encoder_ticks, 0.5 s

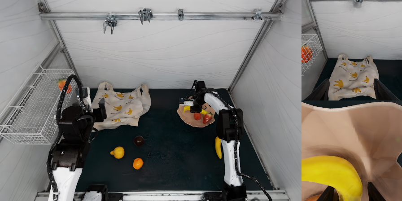R joints 6 139 119 -51 -4 -73, 542 -226 37, 31 10 -95, 94 -19 29, 52. L joints -4 48 66 -28 -5 0, 293 297 408, 98 2 -18, 2 -100 0, 71. Camera -128 74 902, 65 -1 -76, -1 -100 1
2119,3632,3397,1466,2005,1213,52,2002,2593,2798,1724,1992,2047,71

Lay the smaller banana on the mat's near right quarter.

2119,3634,3400,1463,2008,1208,31,2002,2593,2798,1724,1992,2047,71
